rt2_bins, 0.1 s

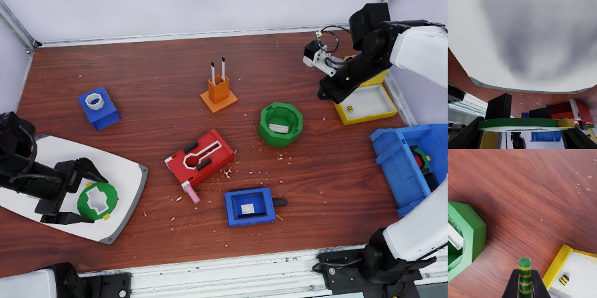R 405 -288 89, 30 13 -94, 59 -80 8, 11. L 182 270 75, -11 -49 -87, 97 -23 0, 82. Camera 10 11 617, 44 -5 -90, -9 -100 0

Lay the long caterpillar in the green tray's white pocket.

0 122 144 125 126 130 150 236 128 128 128 128 128 128 54
